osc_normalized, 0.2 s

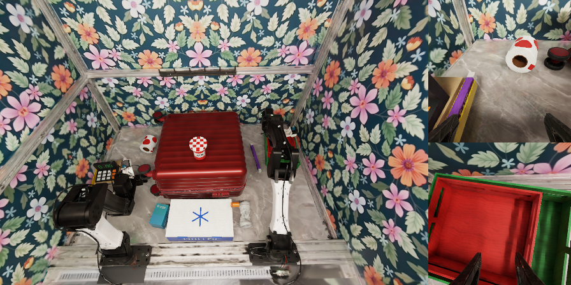R 519 -434 89, 13 -54 -83, -99 -4 -12, 40. L 371 348 79, 93 20 -31, 19 -98 -7, 94. Camera -135 -72 897, 64 0 -77, -2 -100 -2

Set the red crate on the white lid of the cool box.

[-0.023, -0.019, -0.016, -0.052, 0.049, -0.086, 0.20, 0.000, 0.000, 0.000, 0.000, 0.000, 0.000, -1.00]
